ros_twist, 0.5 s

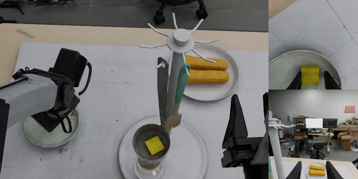R 214 -183 348, 98 11 19, 11 -99 0, 46. L 360 202 24, 31 30 -90, 80 -59 8, 42. Camera -74 -21 818, 54 3 -84, 5 -100 0

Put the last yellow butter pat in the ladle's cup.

right_twist: {linear: {x: 0.000, y: 0.000, z: 0.000}, angular: {x: 0.00, y: 0.00, z: 0.00}}
right_gripper: {position: 0.046}
left_twist: {linear: {x: 0.000, y: 0.000, z: 0.000}, angular: {x: 0.00, y: -0.01, z: -0.01}}
left_gripper: {position: 0.031}
